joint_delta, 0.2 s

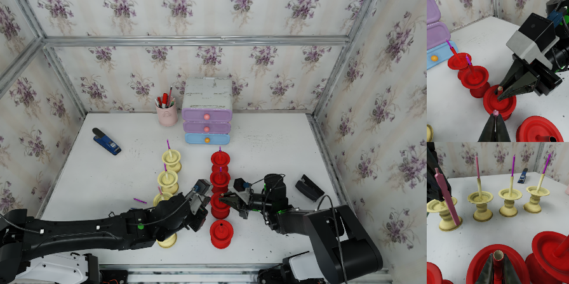R joints 15 81 15 39 -57 -22, 236 -96 103, 26 93 -25, 96 -26 0, 11. L joints -70 75 43 5 -23 -10, 194 -42 171, 64 -62 -45, -71 -71 -3, 4. Camera -139 -54 861, 63 -1 -77, -1 -100 1

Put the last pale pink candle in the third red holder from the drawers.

R500500500500500500494 L501490502532506511497
